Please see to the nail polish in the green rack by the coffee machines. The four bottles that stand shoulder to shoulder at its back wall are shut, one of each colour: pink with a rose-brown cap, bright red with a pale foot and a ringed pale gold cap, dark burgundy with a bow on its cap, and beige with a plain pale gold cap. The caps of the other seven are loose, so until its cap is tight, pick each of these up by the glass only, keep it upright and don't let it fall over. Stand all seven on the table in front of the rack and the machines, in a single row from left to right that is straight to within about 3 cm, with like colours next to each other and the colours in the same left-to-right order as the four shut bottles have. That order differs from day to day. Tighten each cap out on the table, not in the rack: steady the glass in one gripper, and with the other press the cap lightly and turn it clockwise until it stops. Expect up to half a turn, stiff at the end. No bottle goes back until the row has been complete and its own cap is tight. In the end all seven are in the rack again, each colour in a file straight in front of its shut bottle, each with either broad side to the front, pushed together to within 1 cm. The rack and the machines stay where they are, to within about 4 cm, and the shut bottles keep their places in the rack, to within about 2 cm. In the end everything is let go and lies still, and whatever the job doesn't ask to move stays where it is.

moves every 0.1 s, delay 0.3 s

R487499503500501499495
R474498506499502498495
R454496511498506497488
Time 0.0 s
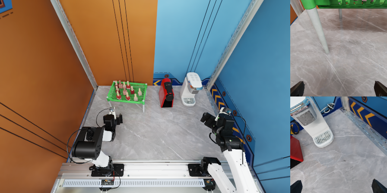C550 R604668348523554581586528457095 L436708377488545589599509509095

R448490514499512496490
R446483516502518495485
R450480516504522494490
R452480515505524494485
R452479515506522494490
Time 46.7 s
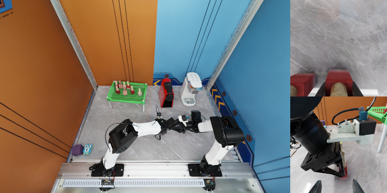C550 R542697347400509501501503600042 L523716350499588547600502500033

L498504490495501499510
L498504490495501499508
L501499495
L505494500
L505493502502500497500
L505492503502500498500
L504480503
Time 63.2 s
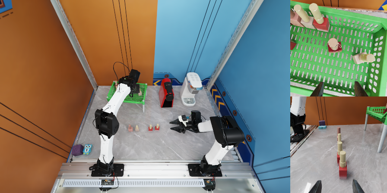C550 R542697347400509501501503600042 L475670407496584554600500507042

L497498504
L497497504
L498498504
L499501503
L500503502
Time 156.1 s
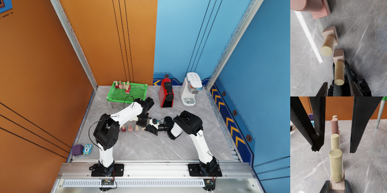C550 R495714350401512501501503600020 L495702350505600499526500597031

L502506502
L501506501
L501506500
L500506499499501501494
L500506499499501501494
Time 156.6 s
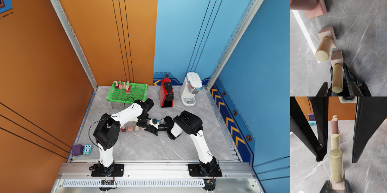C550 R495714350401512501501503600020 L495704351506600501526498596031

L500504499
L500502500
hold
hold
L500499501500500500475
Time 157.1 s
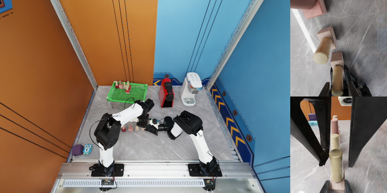C550 R495714350401512501501503600020 L496706351505600500527499596026

L500500501500500500475
L500499501500500500487
L500499501500500500487
L500499501500500500487
L500500501501518498490
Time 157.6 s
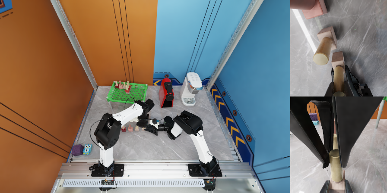C550 R495714350401512502502503600020 L496706351505600499527499596015

L499502501503537495490
L500501500504553496490
L500502500505561498490
L500501501504546499490
L501500501503529498490
L501500501502515498514
L501500501501507498509
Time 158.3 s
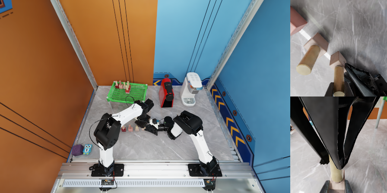C550 R495714350401512502502503600020 L496706350506600499568497573014

L501500501501503499507
hold
hold
hold
hold
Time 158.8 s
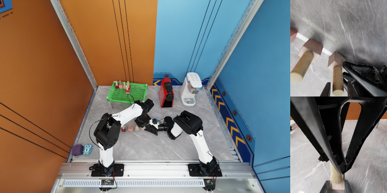C550 R495714350401512502502503600020 L496706350507600499580495559023

L499498500499481498500
L499497501497462497500
L500497501497446500500
L502494502497437504500
L502493502498452504500
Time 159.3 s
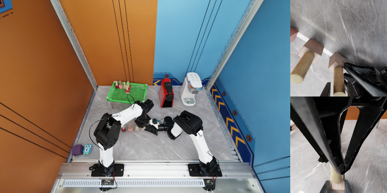C550 R495714350401512501502503600020 L496707350507600498577496564023

L501494502499468503500
L499497500499483503500
L498499498499491503500
L498499498499495503500
L498499498499496503477
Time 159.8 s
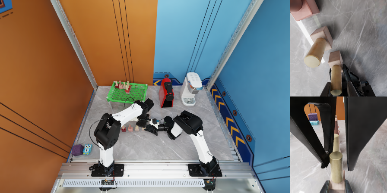C550 R495714350401512501502503600020 L496706351508600500535497594023

L499499499499498503477
L500499501500499502487
L499499501500500501487
L499499501501500500487
L500503501
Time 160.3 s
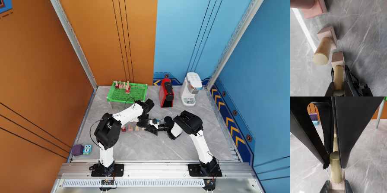C550 R495714350401512501502503600020 L496706351505600499527500596014

L500508501
L500508501501504499490
L500507501501509499490
L499507501503528496490
L499507501504546494490
L500507500505561496490
L501507500504567499490
L501505500504571501490
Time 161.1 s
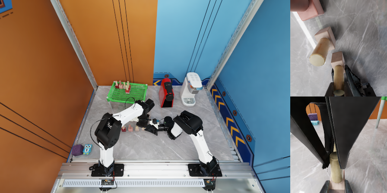C550 R495714350401512501502503600020 L496706351505600499533499594014

L501503501504573502490
L501503502506574500490
L500504502507576497490
L500500500500500500490
L500500500500500500490
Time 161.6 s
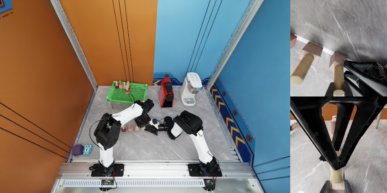C550 R495714351401512502502502600020 L496706350506600498591496541014

L501500500500495500490
L501500502
L501500502
L503501503502508501490
L504502504502515502490
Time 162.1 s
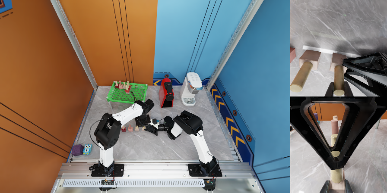C550 R495714350401512501501502600020 L495706349505600498598496520014

L503502504503521500490
L503502504503525498490
L502502503503529496490
L502502502503532494490
L503502501503533494490
L503502500503534493490
L503502499503535494490
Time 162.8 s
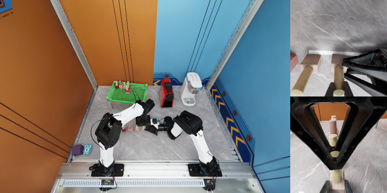C550 R495714351401512502503503600020 L495706350503600498600497503014

L502502499504535495490
L502502499504535496490
L503502499504535496490
L503502499503528497490
L503502499502522497490
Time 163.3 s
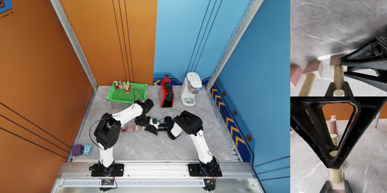C550 R495714351401512502503503600020 L495706350505600498596494474014

L503502499502516497514
L503502499501512497509
L503502499501510497507
R500500503 L503501500501506497500
R500501505 L503500500501503497500
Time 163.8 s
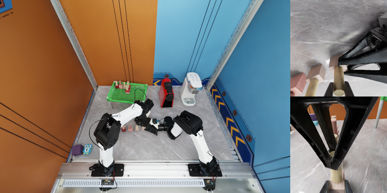C550 R495714350401512501501503600020 L495706350506600499589494454020

R500501505500503500490 L503499501501501497500
R500501505500503500490 L502497501
R500500505500503500523 L503496500499484495500
R500500504500502500523 L504495500497469492500
R500500503500502500519 L502495500495457492500
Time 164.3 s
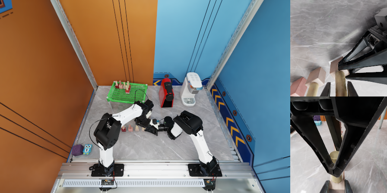C550 R495714349401511499499503600020 L495708349506600498585494447023

R500500502 L502496501494450493500
R507498502 L501498504511460496500
R514496501 L501500506528472501500
R519494499 L500498510542482505500
R523491499 L504494519551487507500
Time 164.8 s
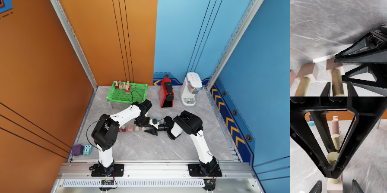C550 R495714350401512501501503600041 L496707349513599498596487475023

R516491497 L503492529548487505500
R508493495501497501500 L501489532543487504500
R503497493501496500500 L501486530531489501500
R502498493500496500500 L500484525521491499500
R502498493500497500500 L501484519514493497500
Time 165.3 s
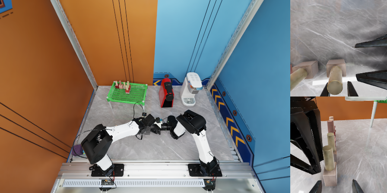C550 R501712352401512504505503600041 L496712345505591541599500489023

R502499493500497500500 L500488513510494498500
R502500494 L499491509507495498500
R501500496 L498493507505495499500
R501500498 L498495505504496499500
L499496503502498499500
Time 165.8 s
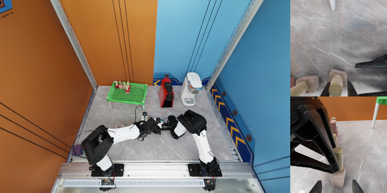C550 R502712351401511502502503600041 L496710351502582557600502494023

L500498502
hold
hold
hold
L500501499500500501477
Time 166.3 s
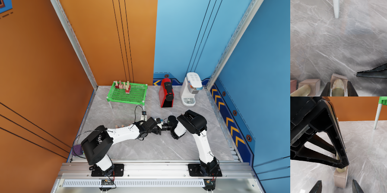C550 R502711350401511501501502600041 L496708353501579561600501498023

L500501499500500501477
L500501499500500501487
L499501500500500501487
L499501500500500501487
L499488502
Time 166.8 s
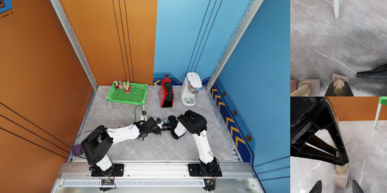C550 R502711350401511501501502600041 L496708353501579561600500498015

L499475504
L496452509
L494432514500502499490
L484424518500504499490
L475428516498506501490
L468438514496509504490
L467443514495511504490
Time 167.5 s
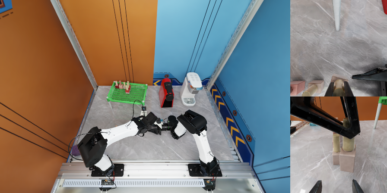C550 R502711350401511501501503600041 L496693357501578563600499499015

L461456522495512504490
L457466529495512503490
L454482536496512502490
L457492541497513501490
L463501547497514500490
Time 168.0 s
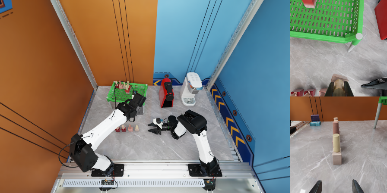C550 R502711350401511501501503600041 L483670367502577563600499497015

L467503552498514500490
L476498559500514498490
L483494563502513498490
L494494565503512497490
L501497563502510497490
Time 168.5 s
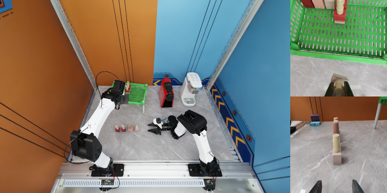C550 R502711350401511501501503600041 L457667385501582558600502495015

L504500561501508497490
L504502560501507498490
L502503551500506498490
L501505543499505498490
L502505524498504498490
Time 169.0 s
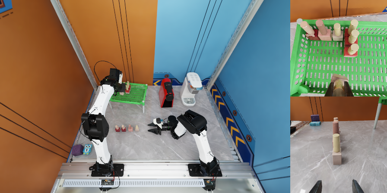C550 R502711350401511501501503600041 L453666412506580560599502489015

L503505509497504498490
L503507498496504498490
L504503500498504498490
L504503502499504497490
L504503504500504497490
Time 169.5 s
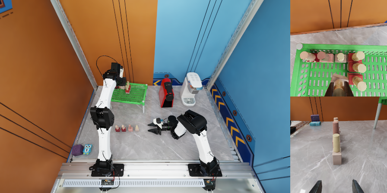C550 R502711350401511501501503600041 L452666425506580560599502487015

L503504504500503498490
L501504503
L501502503
L501499502
L500497502
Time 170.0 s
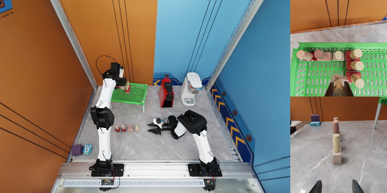C550 R502711350401511501501503600041 L453667424509581558599500485015

L500497502
L500497502
hold
hold
hold
